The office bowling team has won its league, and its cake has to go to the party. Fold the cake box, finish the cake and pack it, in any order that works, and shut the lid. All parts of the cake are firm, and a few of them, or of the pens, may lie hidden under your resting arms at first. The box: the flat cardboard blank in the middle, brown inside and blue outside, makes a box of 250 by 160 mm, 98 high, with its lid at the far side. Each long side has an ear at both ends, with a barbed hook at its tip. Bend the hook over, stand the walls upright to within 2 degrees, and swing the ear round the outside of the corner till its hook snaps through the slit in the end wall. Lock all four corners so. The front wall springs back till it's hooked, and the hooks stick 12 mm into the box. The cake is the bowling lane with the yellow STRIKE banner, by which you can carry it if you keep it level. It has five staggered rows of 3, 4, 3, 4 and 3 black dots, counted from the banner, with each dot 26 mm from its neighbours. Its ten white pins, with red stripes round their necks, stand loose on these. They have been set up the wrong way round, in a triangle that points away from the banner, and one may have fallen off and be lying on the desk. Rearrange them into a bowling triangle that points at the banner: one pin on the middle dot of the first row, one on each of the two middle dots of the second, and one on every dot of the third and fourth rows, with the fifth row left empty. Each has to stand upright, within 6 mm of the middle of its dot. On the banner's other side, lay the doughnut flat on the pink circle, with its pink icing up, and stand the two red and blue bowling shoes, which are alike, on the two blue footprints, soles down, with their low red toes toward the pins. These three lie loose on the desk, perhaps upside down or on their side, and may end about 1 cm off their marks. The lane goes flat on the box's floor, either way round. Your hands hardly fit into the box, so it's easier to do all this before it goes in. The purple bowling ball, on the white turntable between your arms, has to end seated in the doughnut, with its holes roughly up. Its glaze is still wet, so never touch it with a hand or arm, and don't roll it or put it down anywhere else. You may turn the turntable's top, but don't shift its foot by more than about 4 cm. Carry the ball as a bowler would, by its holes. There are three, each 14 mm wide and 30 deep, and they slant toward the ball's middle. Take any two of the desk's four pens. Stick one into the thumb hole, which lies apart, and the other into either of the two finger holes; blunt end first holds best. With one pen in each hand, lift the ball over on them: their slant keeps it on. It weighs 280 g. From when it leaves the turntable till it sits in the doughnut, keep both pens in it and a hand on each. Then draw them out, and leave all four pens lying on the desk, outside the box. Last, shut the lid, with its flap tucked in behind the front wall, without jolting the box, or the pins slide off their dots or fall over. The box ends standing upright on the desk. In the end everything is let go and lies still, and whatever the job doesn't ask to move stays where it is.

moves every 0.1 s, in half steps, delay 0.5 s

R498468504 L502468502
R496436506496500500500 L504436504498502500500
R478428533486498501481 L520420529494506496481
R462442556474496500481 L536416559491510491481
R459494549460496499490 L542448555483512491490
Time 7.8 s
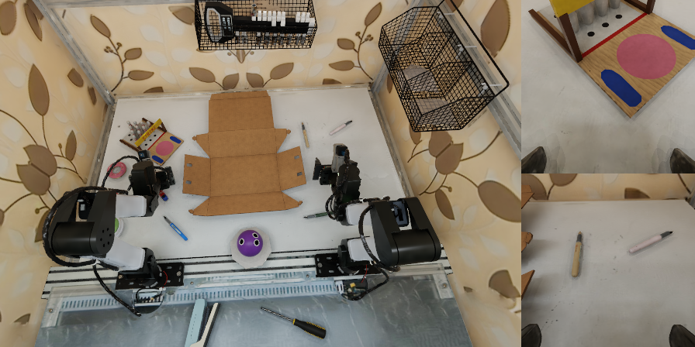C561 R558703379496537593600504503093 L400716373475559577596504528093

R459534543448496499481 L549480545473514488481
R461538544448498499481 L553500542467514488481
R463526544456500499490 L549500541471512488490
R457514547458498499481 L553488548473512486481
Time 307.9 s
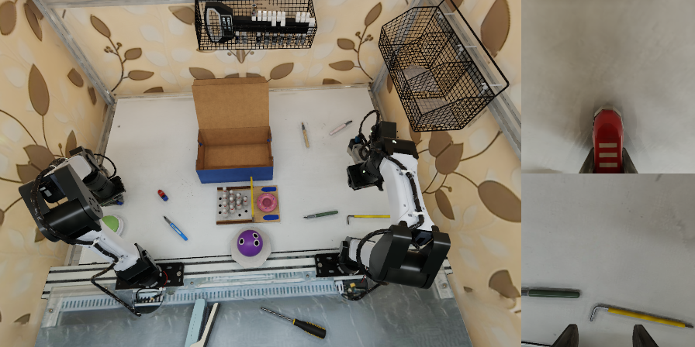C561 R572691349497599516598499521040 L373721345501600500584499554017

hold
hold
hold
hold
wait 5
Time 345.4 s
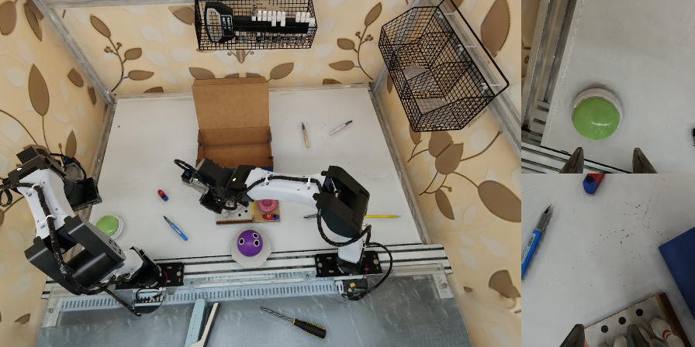C561 R453698340451585521541501591032 L372688331493599516592500540038

R424466529513528515500
R430476523511528517500
R426478525511530519500
R406480528513534523500
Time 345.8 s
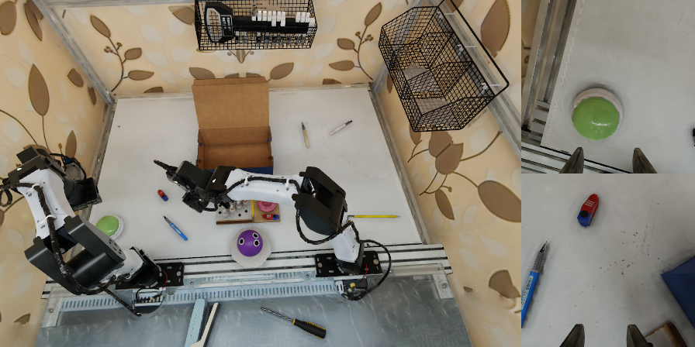C561 R441698343453584528550499587032 L372688331493599516592500540038

R424478523513528521500
R433488518511528519505
R435490520511528521505
R424488525512528525500
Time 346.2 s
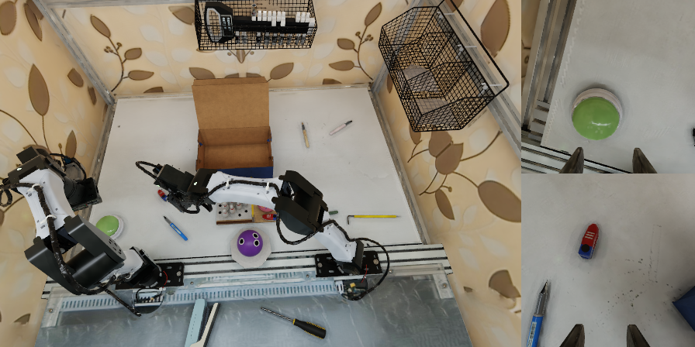C561 R430700345454582534559499581032 L372688331493599516592500540038

R441488520513524521500
R463494514511518517500
R477490511509514515500
R479486511509512517500
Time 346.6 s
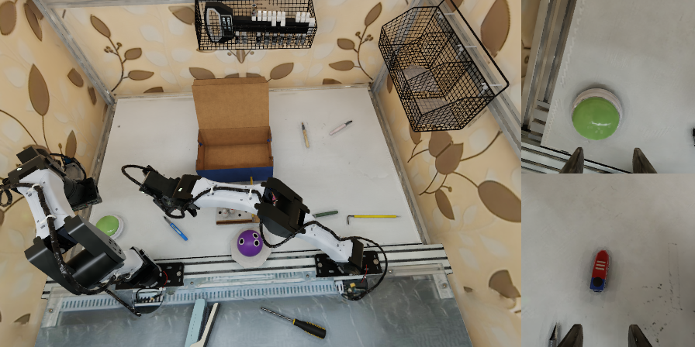C561 R419705346454579540567501575035 L372688331493599516592500540038

R477490511509510515500
R479494511509508515500
R477486511511508515500
R481478515513508513500
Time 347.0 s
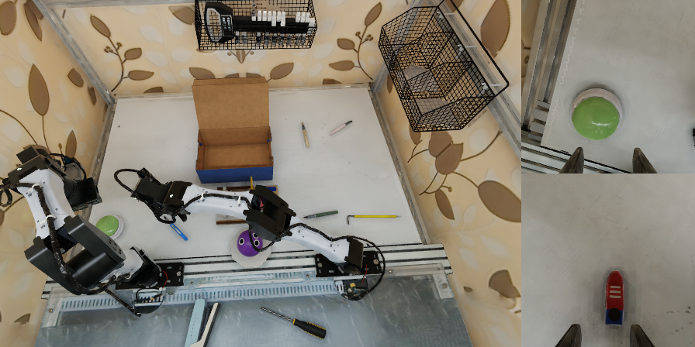C561 R412711347454578544572503570036 L372688331493599516592500540038

R483468521515510513500
R486466527515510513500
R488466529517512511500
R488468527515510511500
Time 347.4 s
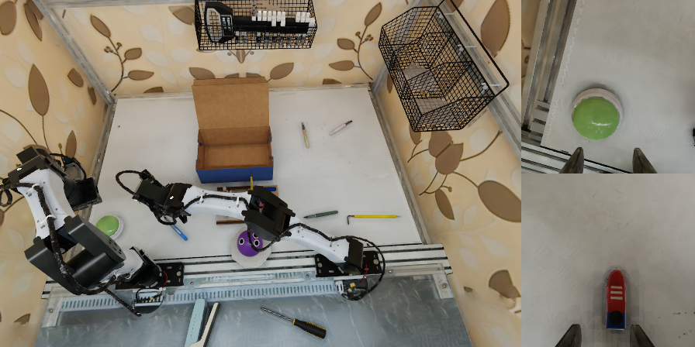C561 R412714347455577544573504569036 L372688331493599516592500540038

R488468525513510511500
R486470523513508511500
R486470523513508511500
R487470521513508511500
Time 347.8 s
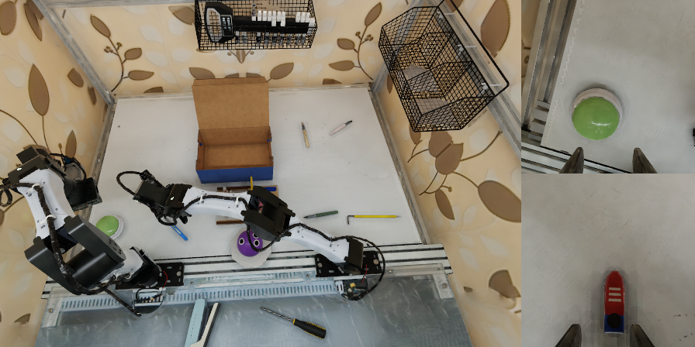C561 R412714347455577545573503568036 L372688331493599516592500540038

R487470521511508511500
R487470521511508511500
R487470521511508511500
R487470521511508511500
R487470521511508511500
R487470519511506511500
R487470515509506511500
R489474509505504508500
R492478505504502506500
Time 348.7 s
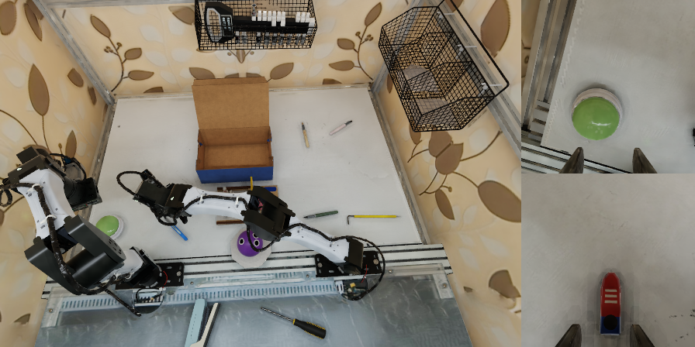C561 R412714348455576547574502567036 L372688331493599516592500540038

R492482503502500506500
R492484503502500506500
R492484503
R494486502
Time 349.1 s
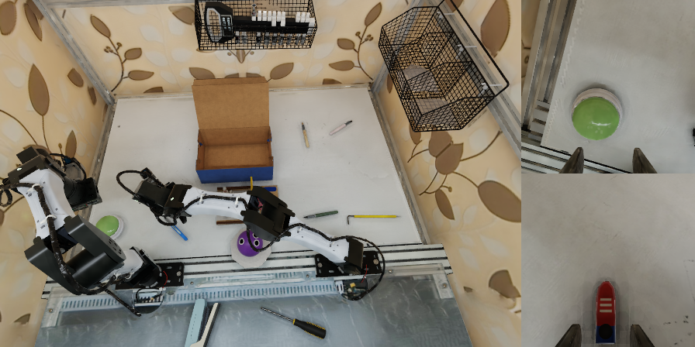C561 R411713350455573551575501566036 L372688331493599516592500540038

R494486502
R496488502
R496488502
R496488502
